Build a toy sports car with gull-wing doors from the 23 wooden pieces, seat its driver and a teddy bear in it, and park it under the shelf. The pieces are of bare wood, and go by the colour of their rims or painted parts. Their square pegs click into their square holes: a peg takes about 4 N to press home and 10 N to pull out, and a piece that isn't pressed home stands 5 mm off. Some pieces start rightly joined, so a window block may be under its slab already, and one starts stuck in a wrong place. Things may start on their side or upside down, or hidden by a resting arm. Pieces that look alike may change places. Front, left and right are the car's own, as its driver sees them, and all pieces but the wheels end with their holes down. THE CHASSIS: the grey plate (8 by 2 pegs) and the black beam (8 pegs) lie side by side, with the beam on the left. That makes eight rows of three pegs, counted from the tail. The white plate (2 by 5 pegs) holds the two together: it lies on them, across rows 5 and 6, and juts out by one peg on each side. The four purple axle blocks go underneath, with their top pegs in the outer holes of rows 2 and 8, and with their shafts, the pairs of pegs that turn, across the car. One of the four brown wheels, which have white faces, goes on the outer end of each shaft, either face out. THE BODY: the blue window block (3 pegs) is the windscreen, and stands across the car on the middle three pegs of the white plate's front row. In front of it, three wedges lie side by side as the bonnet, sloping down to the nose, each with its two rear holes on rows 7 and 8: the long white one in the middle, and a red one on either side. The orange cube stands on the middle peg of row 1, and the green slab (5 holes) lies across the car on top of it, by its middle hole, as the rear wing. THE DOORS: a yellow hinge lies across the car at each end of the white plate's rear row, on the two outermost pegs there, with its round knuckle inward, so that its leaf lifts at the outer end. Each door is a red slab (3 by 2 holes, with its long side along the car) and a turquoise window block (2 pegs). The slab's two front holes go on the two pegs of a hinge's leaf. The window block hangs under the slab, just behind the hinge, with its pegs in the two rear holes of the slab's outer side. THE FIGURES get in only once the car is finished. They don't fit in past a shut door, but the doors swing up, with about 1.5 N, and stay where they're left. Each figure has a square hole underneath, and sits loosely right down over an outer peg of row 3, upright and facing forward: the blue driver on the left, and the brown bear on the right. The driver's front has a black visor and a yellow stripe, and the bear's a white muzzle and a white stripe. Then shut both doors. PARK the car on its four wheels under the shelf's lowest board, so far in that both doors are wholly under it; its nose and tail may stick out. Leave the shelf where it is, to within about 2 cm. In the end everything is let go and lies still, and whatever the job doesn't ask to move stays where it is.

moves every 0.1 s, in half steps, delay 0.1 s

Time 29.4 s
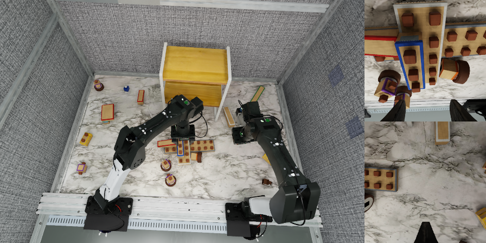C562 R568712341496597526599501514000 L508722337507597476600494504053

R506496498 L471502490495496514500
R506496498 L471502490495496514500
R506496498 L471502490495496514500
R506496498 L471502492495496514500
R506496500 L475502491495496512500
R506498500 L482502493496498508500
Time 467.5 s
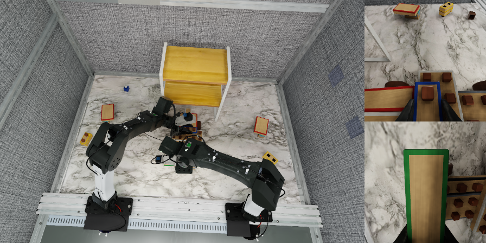C562 R507721315496598519503482598031 L518724357586550494493500400031

R500506502
hold
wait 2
R500508500
R504518500502502500490
R506524500
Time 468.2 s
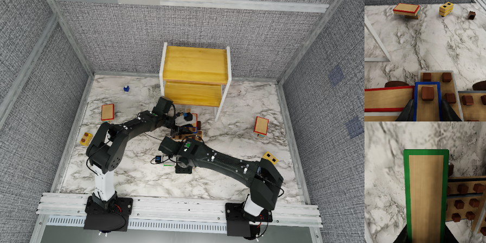C562 R507723315497598519503482598031 L518724357586550494493499400031

R504516500
R496502502
R492494504
R494494502
R496494500
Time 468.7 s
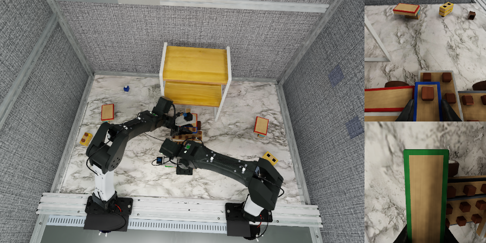C562 R508726315498598519504481598031 L518724357586550494493499400031

R496494500
R498494500
R498494500
R498494500
R498494500
R498494500
R498496500
R498496502
R498496502
R498496502
R500496502
R498496502
R498496502
R500496500
R500496500
R500496500
R500496500
R500496502
R498496500
R500496500
R500496502
R500500502
R500502502
R504510500498500498490
R510518495
R514524493494500494490
R516524491492500492490
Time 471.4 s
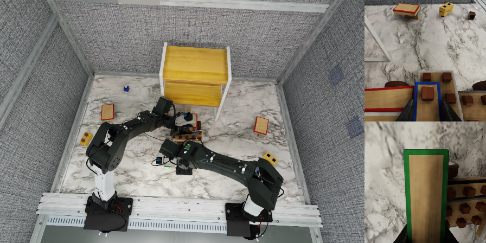C562 R507726315497598519504481598031 L518724357586550494493499400031

R515522489492500492490
R515524489492500492490
R518524491492500492490 L500502498
R520524491491500490490
R526522497495500488490 L498504492496502500490
R532520502497502486490 L497508486492502500490
R538520506499502484490 L495512480490504503490
R545520512501502482490 L494514472486506503490
R547520513501502482490 L494516470484506503490
R551520515503504480490 L492518466482506503490
R549520515503504480490 L494516468484506503490
R549520513501504480490 L494516468484506503490
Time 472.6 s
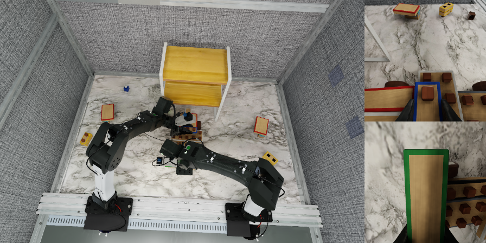C562 R507727315497598520504480598031 L518724357586550494493499400031

R551522513495504486490 L494514470486506503490
R551522513488506493490 L494516470486506503490
R549526511482506501490 L494514472486506503490
R542524508478504505490 L495512474488506503490
R540526504478502505490 L497512478490504501490
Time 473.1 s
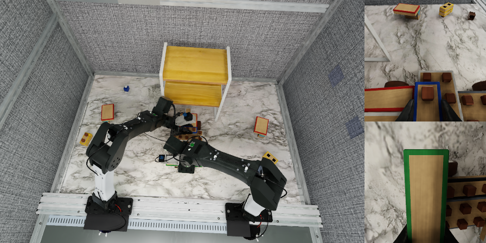C562 R509727317491599515506486599031 L518723357586550494494499400031

R538526502478502505490 L497510480492504500490
R536530498476502505490 L497508486494502500490
R534532494474502507490 L497506490496502500490
R533538486480500497490 L500504494498500500490
R531542478483498489490 L500500500500500500490
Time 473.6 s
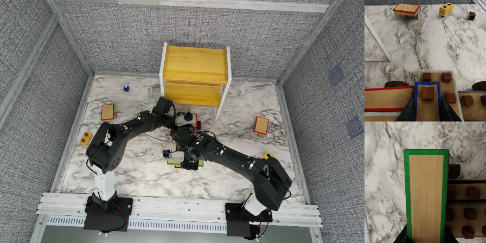C562 R509728317479598503507499600031 L518723357586550494494499400031

R535544476489500483490
R537546474489502481490
R539544476489506483490
R541544476489510483490
R541544478487508483490
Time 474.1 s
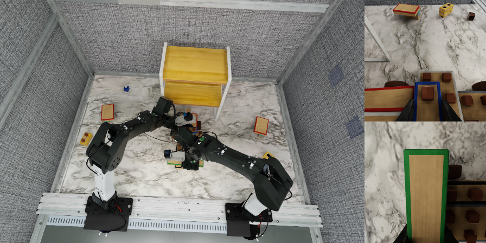C562 R510729317476597502507499600031 L518723357586550494493499400031

R539544478483506483490
R539542480483502479490
R535542480481498477490
R535542480483494477490
R533540480485490475490
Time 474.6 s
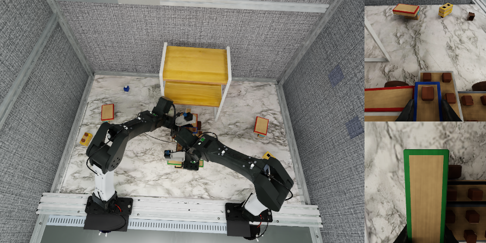C562 R509729317477597502507500600031 L518723357586550493493499400031

R535542478489490479490
R537542478491492478490
R539544478489496483490
R539544478489498483490
R539544478487500483490
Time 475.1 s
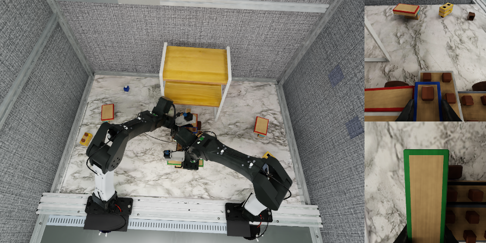C562 R509729317477597502506500600031 L518723357586550494493499400031

R539544480487502481490
R529534484489502485490
R521526489491502490490
R510512495496500496490
R496496504500500504490
R498498502
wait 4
R500500502500500502523 L500500500500500500523
R500500500500500502523 L500500500500500500523
R500500500500500502521 L500500500502500500520
L498504506
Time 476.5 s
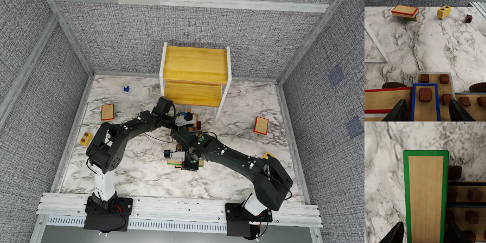C562 R509729317477597502506499600053 L518723356587549492493496400052

L498504508506498504500
L498506508506498504500
L498506508506498504500
L496506508506498504500
R502484500 L489494511506498504500
R502474498 L483484511506498504500
R506440498 L463452512508498504500
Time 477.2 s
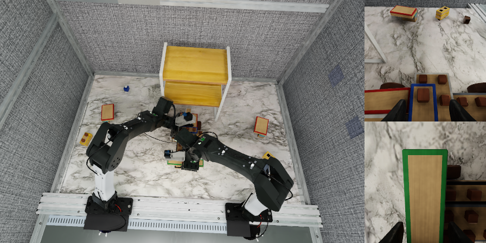C562 R510729317476597503506499600053 L518723355587549490492494400052

R508408498500498498500 L441420517510498501500
R553406511500512492500 L395406522514492505500
R605426516497526482500 L359410520515488509500
R655466511490538470500 L332442501511484515500
R672488502486544463500 L323472486505482522500
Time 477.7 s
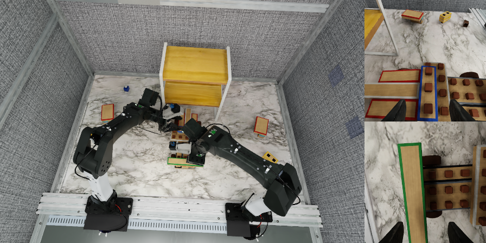C562 R518714321477597506516497599053 L501710359587549497499495400052

R673502484484544461500 L324498466497480526500
R675510470482544459500 L323516454492478531500
R674512460480546459500 L322534460484470539500
R672510458480546461500 L320546470477462547500
R670510467478546463500 L319560480469454554500
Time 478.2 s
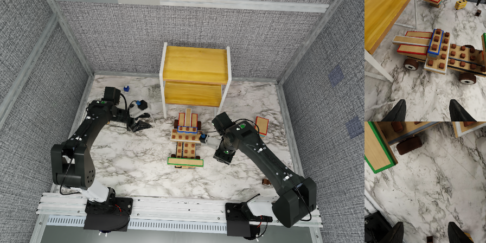C562 R551714321499600503547498588053 L466705358580558513521493403052

R669512475476542465500 L317568484461450558500
R662516499474532471500 L315568488457446562500
R657522519475522477500 L311564494454442565500
R650532538475510483500 L307564493451438563500
R645534556481500489500 L303568485447434563500
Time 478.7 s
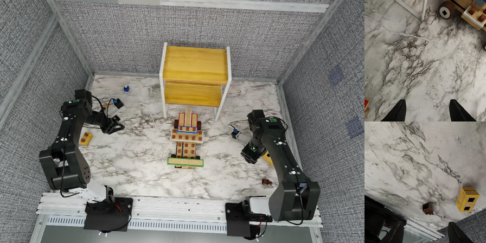C562 R585717320513599489573498568053 L433713359553581523559484420052

R633534555488494493500 L300562467445432561500
R627538545490492495500 L299554457445432561500
R592544525492490496500 L313546446449436557500
R561550513494490496500 L324540438451442555500
R528542506494490498500 L369546443460458544500
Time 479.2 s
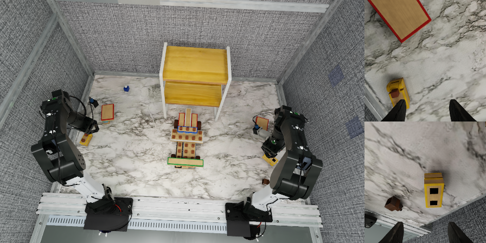C562 R610725328515597482577500563053 L398722357519597515590489459052

R512538499492490498500 L405550451468472534500
R506528498492492500500 L444546465477486525500
R504520496492494500500 L465544474483496519500
R502514494490496501500 L473534477485500515500
R502514492490498501500 L475524481487502513500
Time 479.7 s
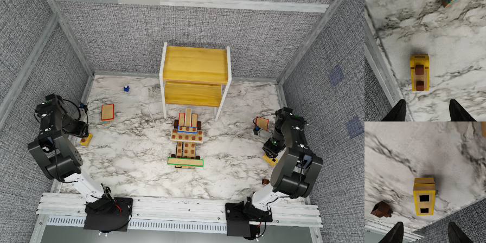C562 R612729330517597485575498566053 L386728352505600506597497475052

R501514490490498501500 L477520481487502511500
R501514490490498501500 L479518479487502511500
R499514488488498501500 L481518479487502511500
R499512488488498501500 L481516479487502511500
R499512488488498501500 L481516479487502511500
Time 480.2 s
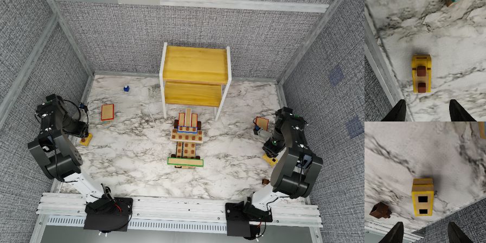C562 R612729330517597485575497566053 L386729352504600506597497476052

R499512488488498501500 L481516477487502511500
R499512488488498503500 L481516479487502511500
R499512488488498503500 L481516479486502509500
R499510488490498503500 L481516477486502509500
R499506490492498500500 L483516479486502509500
R499506490492498500500 L483516479486502509500
R499506488492498500500 L481516479486502509500
R499506490492498500500 L481516479486504509500
R497506490492498500500 L483516479486504509500
R497506490492498502500 L483516479487504511500
R497506490492498502500 L481514479487502511500
R497506490492498502500 L481514479487504511500
R497506490492498502500 L483514479486504509500
R497506490492498502500 L481514479486504509500
R497506490492500500500 L483514479486504509500
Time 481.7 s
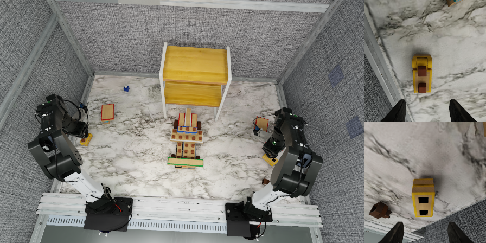C562 R612730329517597483574498567053 L386729352504600506597497476052

R500504492494500500500 L483514479486504509500
R500500494 L481514479489504511500
L483514479487504511500
L483514479487504511500
R502512496 L483528479486502509500
R506524494 L481540479486504509500
R510544491498502498500 L483560479486504509500
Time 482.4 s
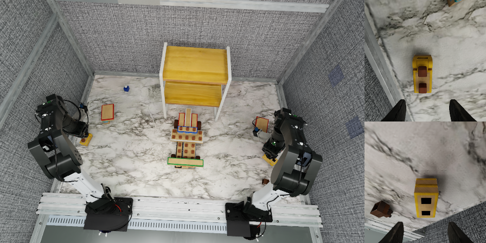C562 R612731328517597481574501567053 L386729352504600506597498476052

R514556493 L483572479486504509500
R514556499 L481574481488504509500
R514552505506500496500 L479568485491504511500
R515540511508500496500 L477554487493504512500
R513532513508500496500 L477544487493502512500
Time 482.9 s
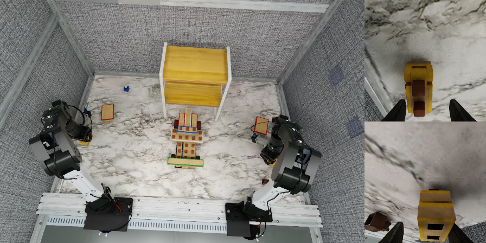C562 R613741325516596477575503566053 L386740352505600504597496476052

R511518513506500496500 L477532485491502511500
R507510512506500496500 L479524483489504511500
R506504508 L481520479488504509500
R504504506 L483518479488504509500
R504502506 L483516477488504509500
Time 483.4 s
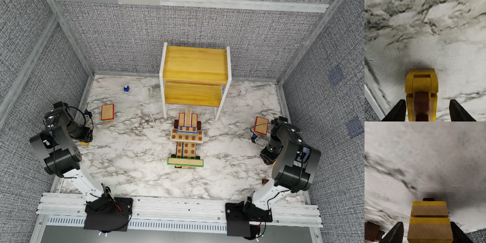C562 R614744326517596479575501566053 L386743353504600505597497476052

R502502506 L483516477488502509500
R502502504 L483516477486502509500
R502502504 L485516475486504509500
R502502504 L485516477486504509500
R502502504 L485516475486504509500
R502502504 L485516475486504509500
R502502504 L485516477486504509500
L485516477486504509500
L483516475486504509500
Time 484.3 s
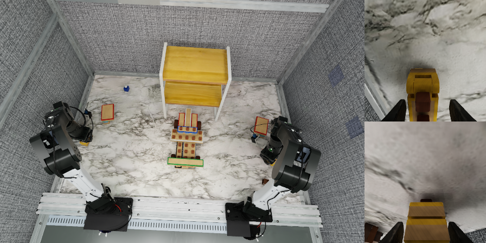C562 R614744326518596480575500566053 L386743353504600506597497476052

L485516475486504509500
L485516477486504509500
L485516477486504509500
L485516477486504509500
L485516475486504509500
L485516475486504509500
L485514477488502509500
L487514479488502507500
